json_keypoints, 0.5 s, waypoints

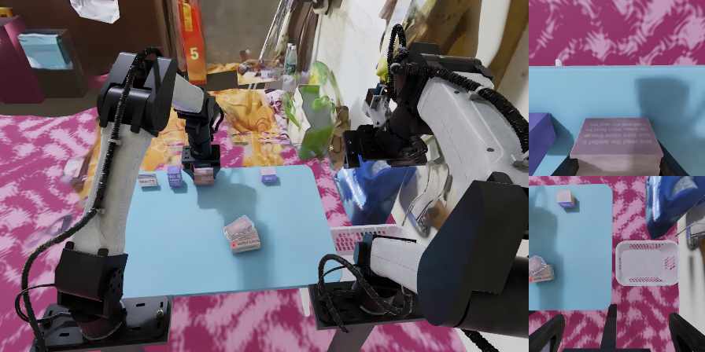R 193 -257 268, 44 0 -90, 0 -100 0, 92. L 443 91 29, 6 0 -100, 1 -100 0, 55. Camera -255 11 649, 74 -10 -67, -10 -99 4
{"right": {"points": [140.1, -257.5, 375.6, 193.1, -201.0, 268.1, 192.9, -313.4, 267.7]}, "left": {"points": [436.7, 90.9, 148.8, 443.7, 53.3, 29.0, 442.9, 128.5, 29.0]}}

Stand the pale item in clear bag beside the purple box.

{"right": {"points": [140.2, -257.5, 375.7, 193.1, -201.0, 268.1, 192.9, -313.4, 267.6]}, "left": {"points": [438.2, 90.8, 164.9, 450.3, 38.0, 45.7, 449.2, 142.7, 45.2]}}
